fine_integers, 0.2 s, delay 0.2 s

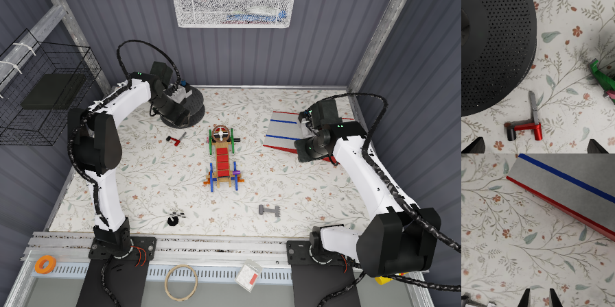R 268 -257 154, 41 11 -91, 25 -97 0, 16. L 445 176 115, 29 -22 -93, -56 -83 2, 84. Camera -189 -47 818, 56 3 -83, 3 -100 -1
26823,-25749,15436,-29910,-3805,-6656,1565,44501,17563,11495,28376,-8680,5240,8403

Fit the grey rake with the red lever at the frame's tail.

26823,-25749,15437,-29912,-3804,-6644,1516,43813,18262,6791,30138,-6830,3228,8504
